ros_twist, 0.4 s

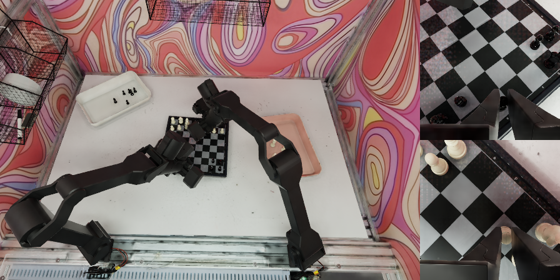R 443 -10 47, 27 23 -94, 65 -76 0, 7. L 281 53 73, 47 -42 -78, -67 -75 0, 5. Camera -92 -19 848, 51 0 -86, 3 -100 2

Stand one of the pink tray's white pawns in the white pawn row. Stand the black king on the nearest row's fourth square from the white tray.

right_twist: {linear: {x: -0.019, y: -0.042, z: 0.081}, angular: {x: -0.01, y: 0.01, z: -0.07}}
right_gripper: {position: 0.019}
left_twist: {linear: {x: 0.001, y: 0.001, z: -0.023}, angular: {x: 0.00, y: 0.00, z: 0.00}}
left_gripper: {position: 0.023}
